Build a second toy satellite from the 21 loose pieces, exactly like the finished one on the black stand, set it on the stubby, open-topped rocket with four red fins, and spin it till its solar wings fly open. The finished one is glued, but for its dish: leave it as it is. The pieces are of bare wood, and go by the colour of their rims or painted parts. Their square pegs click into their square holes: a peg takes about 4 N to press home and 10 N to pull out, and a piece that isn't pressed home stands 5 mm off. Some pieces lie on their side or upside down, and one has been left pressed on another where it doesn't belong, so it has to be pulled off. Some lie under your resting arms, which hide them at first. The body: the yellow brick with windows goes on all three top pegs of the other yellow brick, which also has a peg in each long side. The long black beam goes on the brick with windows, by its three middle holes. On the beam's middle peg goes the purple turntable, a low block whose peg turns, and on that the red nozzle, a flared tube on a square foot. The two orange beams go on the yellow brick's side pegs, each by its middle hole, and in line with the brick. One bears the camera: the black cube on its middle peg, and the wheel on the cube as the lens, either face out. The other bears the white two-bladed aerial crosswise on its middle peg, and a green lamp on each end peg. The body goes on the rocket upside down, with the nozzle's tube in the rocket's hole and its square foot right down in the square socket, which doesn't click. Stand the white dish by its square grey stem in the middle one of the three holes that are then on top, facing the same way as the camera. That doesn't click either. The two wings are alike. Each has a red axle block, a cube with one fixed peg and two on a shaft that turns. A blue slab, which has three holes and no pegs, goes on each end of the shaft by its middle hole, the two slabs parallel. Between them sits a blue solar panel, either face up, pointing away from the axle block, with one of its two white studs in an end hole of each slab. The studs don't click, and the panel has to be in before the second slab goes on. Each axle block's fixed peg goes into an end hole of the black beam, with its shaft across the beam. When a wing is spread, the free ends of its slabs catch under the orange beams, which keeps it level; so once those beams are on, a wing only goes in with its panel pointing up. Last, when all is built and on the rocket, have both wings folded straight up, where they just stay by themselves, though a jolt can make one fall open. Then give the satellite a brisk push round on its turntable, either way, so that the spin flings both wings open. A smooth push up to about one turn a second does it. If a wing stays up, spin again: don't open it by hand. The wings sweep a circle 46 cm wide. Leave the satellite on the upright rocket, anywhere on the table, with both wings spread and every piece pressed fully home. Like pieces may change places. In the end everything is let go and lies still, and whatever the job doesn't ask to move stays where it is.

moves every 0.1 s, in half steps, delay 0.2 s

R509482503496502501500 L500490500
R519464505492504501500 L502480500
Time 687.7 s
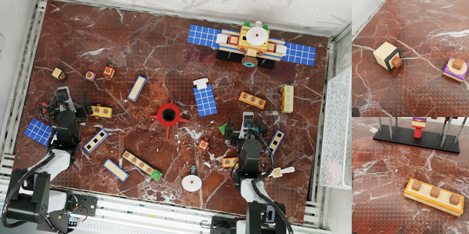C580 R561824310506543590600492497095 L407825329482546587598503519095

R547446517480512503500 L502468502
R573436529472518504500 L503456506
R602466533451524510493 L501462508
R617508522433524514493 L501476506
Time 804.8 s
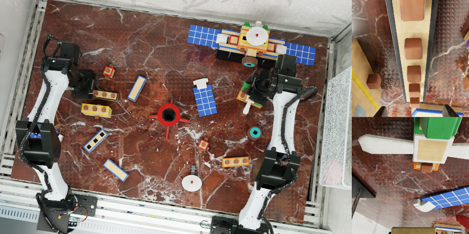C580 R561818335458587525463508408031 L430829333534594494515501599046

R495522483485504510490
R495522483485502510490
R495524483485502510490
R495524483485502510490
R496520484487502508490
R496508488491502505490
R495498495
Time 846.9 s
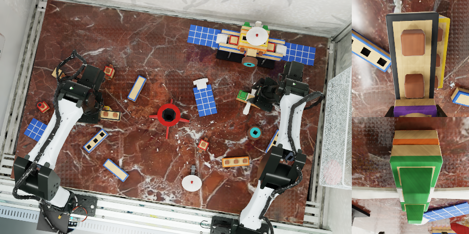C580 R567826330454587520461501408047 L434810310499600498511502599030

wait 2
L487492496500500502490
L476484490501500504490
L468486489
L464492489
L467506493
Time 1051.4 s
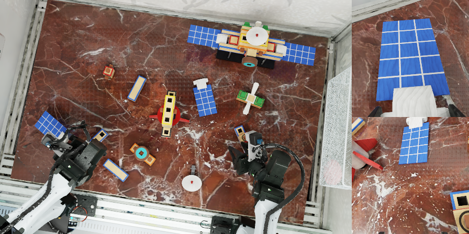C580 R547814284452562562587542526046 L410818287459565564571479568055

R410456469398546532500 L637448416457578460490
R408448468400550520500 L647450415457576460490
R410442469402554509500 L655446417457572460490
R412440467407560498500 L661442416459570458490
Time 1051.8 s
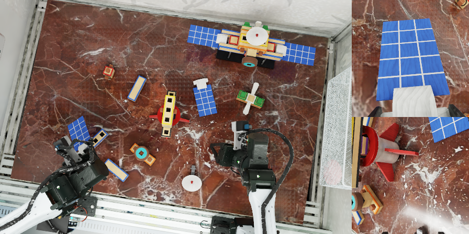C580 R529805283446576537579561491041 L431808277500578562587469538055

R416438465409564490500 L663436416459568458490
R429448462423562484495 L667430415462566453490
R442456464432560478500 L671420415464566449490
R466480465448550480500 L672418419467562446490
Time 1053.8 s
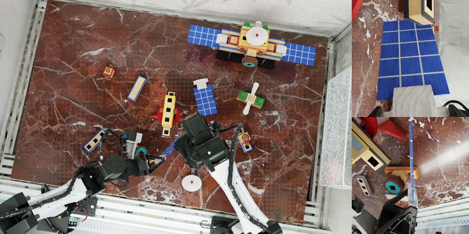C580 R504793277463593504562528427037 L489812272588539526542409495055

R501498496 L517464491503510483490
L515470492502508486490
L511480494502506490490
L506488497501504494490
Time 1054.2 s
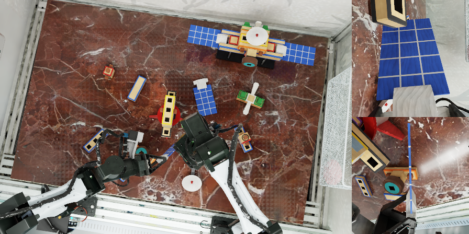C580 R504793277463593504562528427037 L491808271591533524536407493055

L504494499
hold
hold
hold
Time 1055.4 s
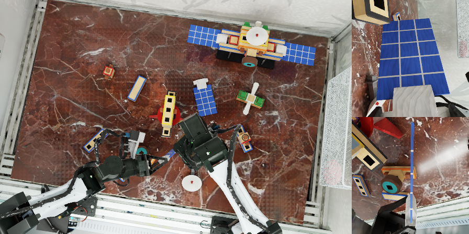C580 R503795276464593502564527428037 L492807271593530522533406492055

R480548517
R480548517
R482544517
R484540517
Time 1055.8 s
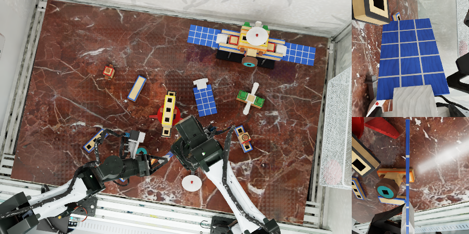C580 R501800276463593502564527428037 L492807271593530522533406492055

R488530516
R492524513
R496522513497504496488
R498522510497504496488
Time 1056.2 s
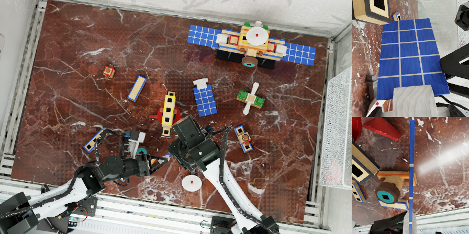C580 R500803277463593503563528428037 L492807271593531522533406492055

R497518507497502496493
R499510504
hold
hold
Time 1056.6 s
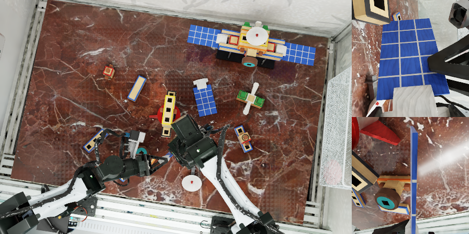C580 R499805278464593503563526427025 L492807271593531522533406492055

R502500500498502500487
R502500500498500500487
R502500500498500500493
hold
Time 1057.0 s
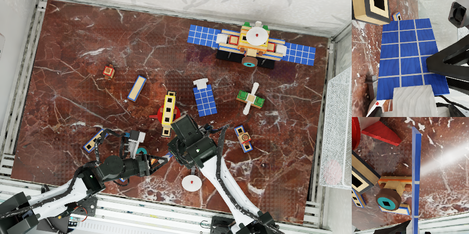C580 R499805278464593503563526427013 L492807271593531522533406492055

hold
hold
R499498496500500500487
R499498496500500500487
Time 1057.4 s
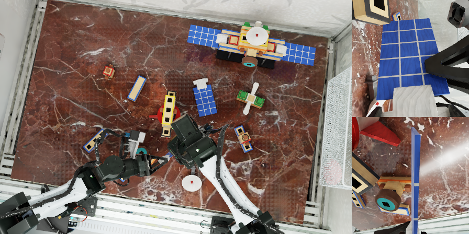C580 R499806278465593503563526427013 L492807271593531522533406492055

hold
hold
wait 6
L500500500500500500516
L500500500500500500516
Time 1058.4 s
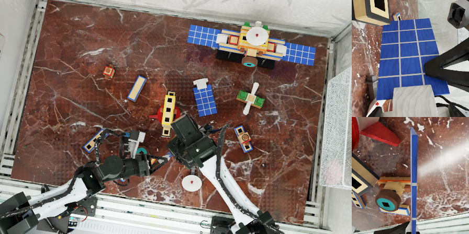C580 R499806278465594503563526427002 L492807271593531522533406492054

L500502500500500500515
hold
hold
hold
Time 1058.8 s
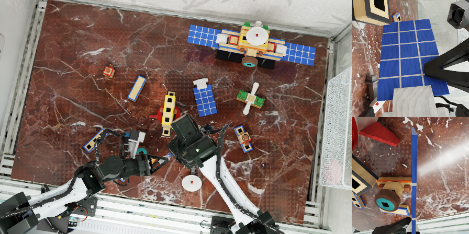C580 R499806278465594502563525426002 L492807271593531522533406492069

R527498518509486495499 L491496497
R554500536517472489499 L483494497
R590508557525452480499 L470490492
R610516572530434473499 L457490486
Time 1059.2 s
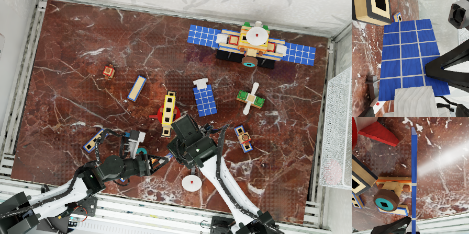C580 R502806279466594502566526429002 L491806271593530523533406492069

R620522581531418467499 L448500480
R622528584526408461499 L446512476495502509500
R624534582520400460499 L460526480494504511500
R623534578514396461499 L477534481492504511500
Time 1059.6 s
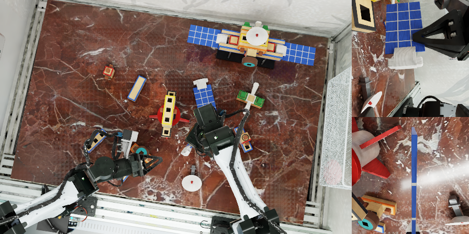C580 R520808290476597507585524454002 L486799271593525525528405489069

R621534574509394464499 L488540486492504511500
R619534573503394465499 L490538487491504509500
R605536563499402470499 L490532489493502509500
R593538552494410475499 L490530489493502507500
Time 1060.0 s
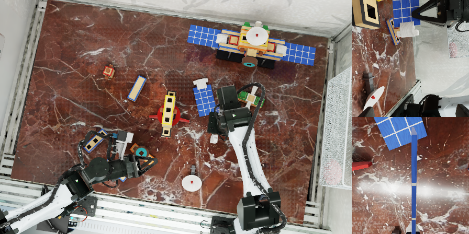C580 R539813302489599505599511497002 L484800270593527524530405490069

R568538536493432481499 L493524491495502507500
R550536525494450487499 L495512495
R530532513495468493499
R520528511497480496499
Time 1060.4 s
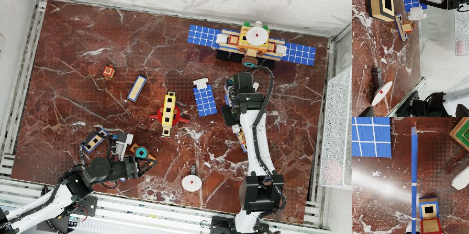C580 R551818308498600502595501530002 L482804269592531522534406493069

R514526510498488498499
R509524507498492498499 L500496500
R507524507496494499499
R505524505
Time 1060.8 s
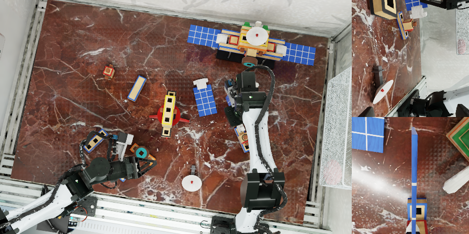C580 R553819309499600501593500537002 L482804269592531522533406492069

R505522505
R505520505
R505518505
R505510505
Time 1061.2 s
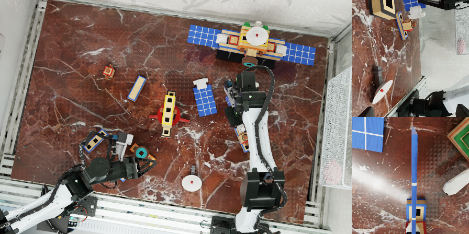C580 R553820308499600500592501539002 L482804269592531522533406492069

R503500506
R501496504
R498496502
R499496504
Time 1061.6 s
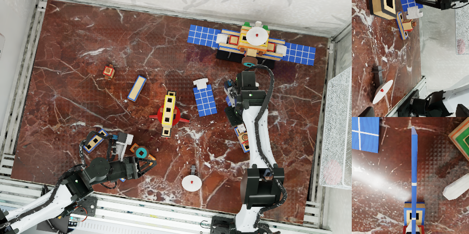C580 R554822309500600499592501539002 L482804269592531522533406492069

R499496504
R498496502
hold
hold
hold
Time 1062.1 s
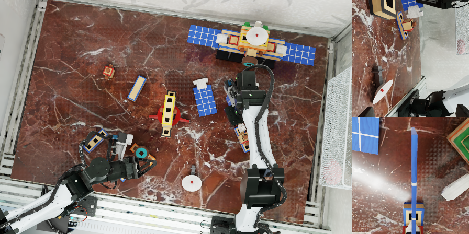C580 R554822309500600500592501539002 L482804269592531522533406492069

R502510502500502500499
R505520503
R505526503
R504530501
R503530495
R503528493
R503522493
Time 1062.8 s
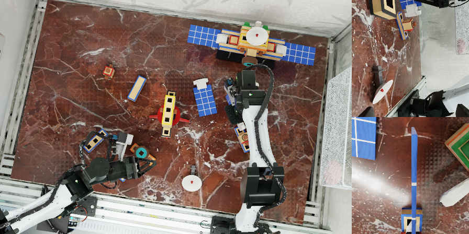C580 R554824311500600501592500539002 L482804269592531522533406492069

R503516493
R503514493
R503514491
R503514491
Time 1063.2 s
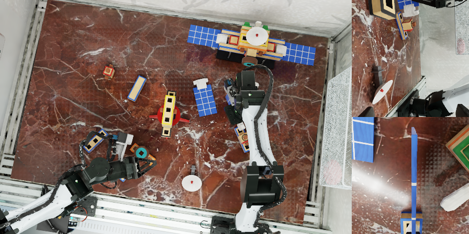C580 R554825311500600501592500539002 L482804269593531522533406492069

R503512491
R503508495
hold
hold
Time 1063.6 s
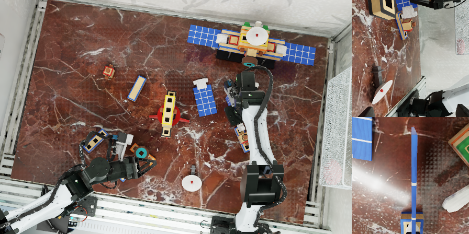C580 R555826310500600500592501539002 L482804269593531522533406492069

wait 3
R498492498
R498484498
R496484499
R494486501
R494490503
R496494503
R496498503
R496500503
R496500501
R496500499
R496500499
R496498501
R496498501
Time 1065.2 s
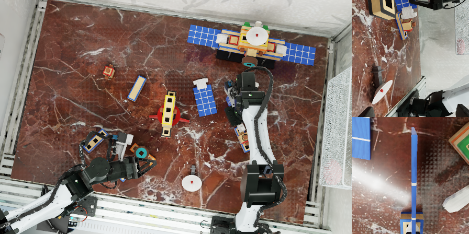C580 R555827310500600499592501538002 L482804269593531522533406492069

R496498501
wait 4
R498500500
R498502500498500500499
R498504498
R498506498
R498508498
R498508498
R498510498496500499499
R498510498
R498508498
R500504500
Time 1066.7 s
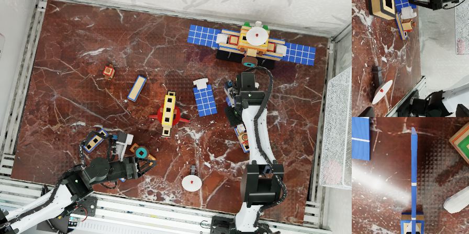C580 R555828310500600499593501538002 L482804269593531522533406492069

hold
hold
hold
R500504502502500502499
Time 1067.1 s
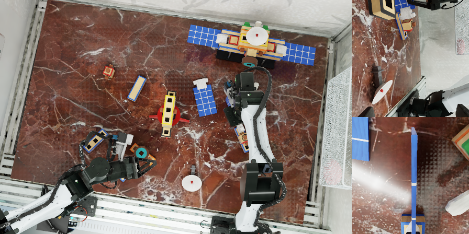C580 R554828309500600498593501538002 L482804269593531522533406492069

R500506502506500501499
R500506502
R500504498
hold
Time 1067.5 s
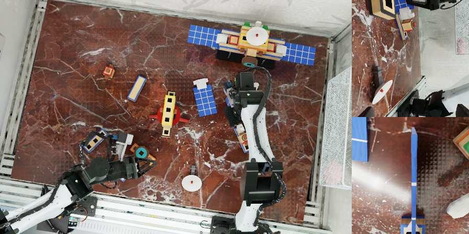C580 R554829309500600498593501538002 L482804269593531522533406492069

hold
R500502498502500502518
R500500498502500502518
R500498500502500500513
R500492502
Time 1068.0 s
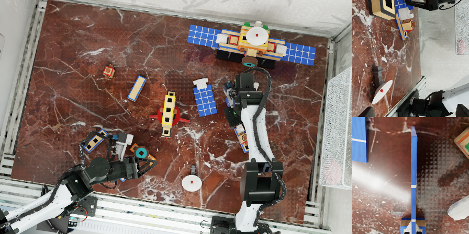C580 R554830309500600498593501538018 L482804269593531522533406492069

R500492502
R500492500
R498468498 L475496524503488506500
R495446497 L450490546505476509500
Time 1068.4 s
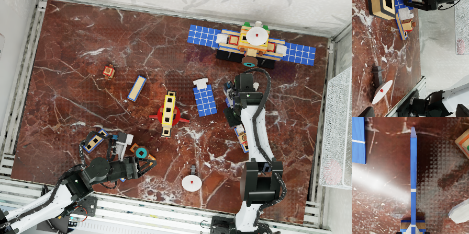C580 R554831309500600498593500538018 L482804269593531522533406492069

R480428475506498499500 L414496570505462521500
R464420449508496497500 L394508583503452532500
R436424413516490496500 L378518590498448541500
R420438389520486497500 L370524591493446546500
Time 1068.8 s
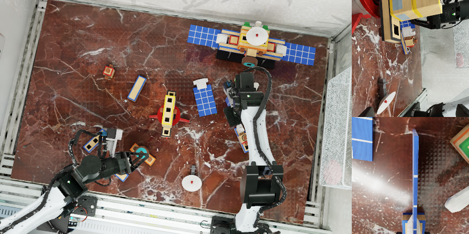C580 R552823308500600503592498539018 L472801278586532539537407494069

R409454381526482498510 L373528584489450546500
R404458391533480501510 L380524575486454543500
R393468407537476506514 L404520557487464536500
R384476419540474512509 L422518544487472530500
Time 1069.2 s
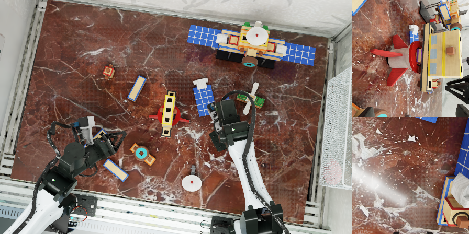C580 R537813286500599513586493550028 L452801294564546562552415509069

R372488431542472520514 L455514521489486522500
R361494441540472526510 L475508510494494513500
R351502454537476533514 L490502502497498509500
R345506465536478539510 L494498501
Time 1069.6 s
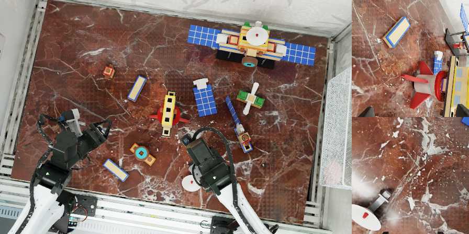C580 R517811268488595530573488567045 L443804299551556565560422520069

R339526480528484540505 L494496501
R333540492525490541500 L496496501
R324546503521494541500 L496494503
R319548506519498546500 L498494502
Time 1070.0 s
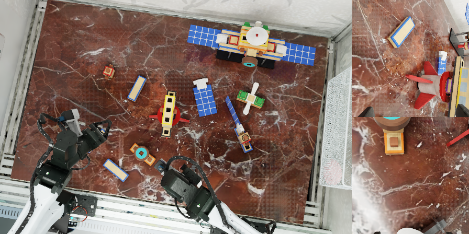C580 R495817258469588537563489577054 L442804299549557565561424521069

R322532503518500548500
R326518499516500550500
R354506496513500545500
R378498497512502539500
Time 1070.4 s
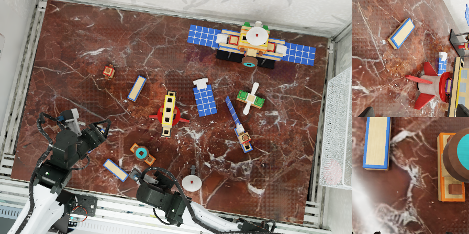C580 R472829254456581538559494581054 L442804299549558566562424521069

R413482512511506531500
R439476524510508525500
R459478533507510519500
R469486533506510513500
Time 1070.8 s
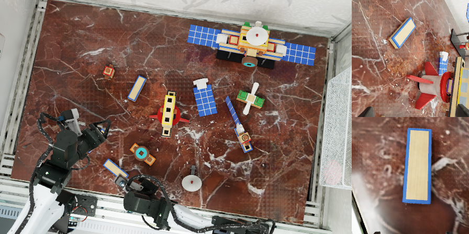C580 R460832252447575539558498581054 L442804299549558565562424521069

R474490530506510511500
R478490526505508509500
R479490521505506509500
R481490519505506507500
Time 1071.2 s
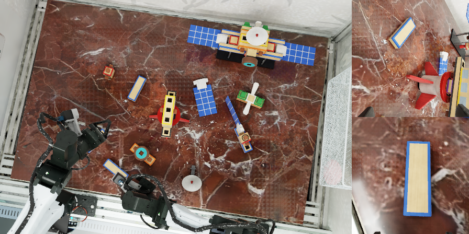C580 R459832253446573541560499580054 L442804299549558565562424521069

R481490519505506507500
R481492519505506507500
R484492517503504506500
R490492512
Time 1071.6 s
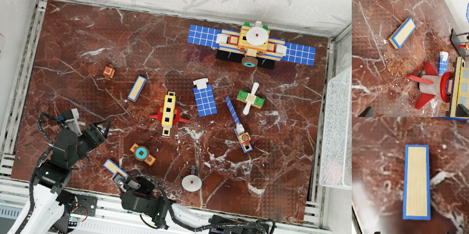C580 R457831254445572542561499579054 L442804299549558565562424521069

R495494507
R496498503
hold
hold
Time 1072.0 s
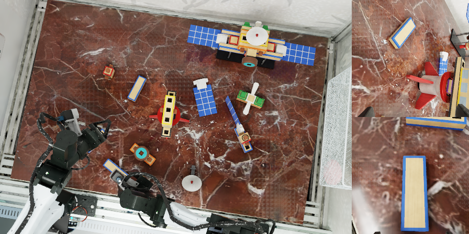C580 R456830256444571544562500579054 L442804299549558565562424521069

hold
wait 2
R493512507
R486522514
R477534522
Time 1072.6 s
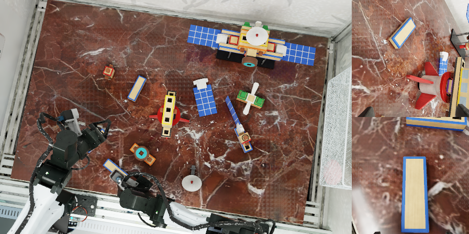C580 R456830256445571544562500578054 L442804299549558565562424521069

R469538525
R467534521
R466526517501496504500
R471516509501496506500
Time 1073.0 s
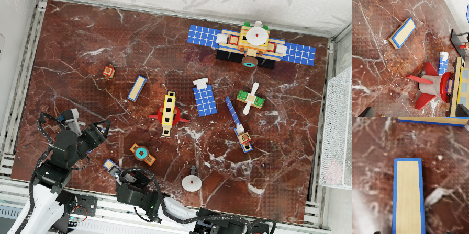C580 R453838261447572545564499577054 L442804299549558565562424521069

R477510506501494506500
R484504500501494504500
R490500498500494502500
R491498495500494502493
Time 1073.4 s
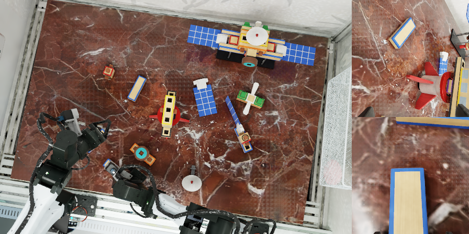C580 R450840263446571545564500577054 L442804299549558565562424521069

R493500495500494500493
R495500493
R497502492
R497504494
